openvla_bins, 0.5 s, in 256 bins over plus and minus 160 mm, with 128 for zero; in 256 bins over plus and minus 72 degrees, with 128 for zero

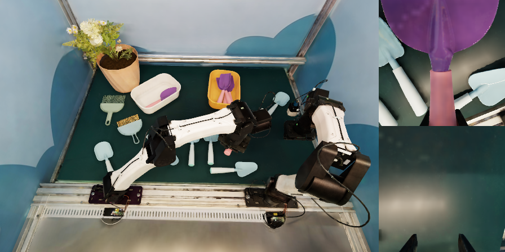R 417 46 814, 4 41 91, 100 0 -5, 43. L 166 80 795, 4 41 91, 86 45 -24, 22. Camera 820, 2 -54 -84

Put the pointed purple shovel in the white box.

128 128 128 128 128 128 125 125 118 123 128 131 128 24
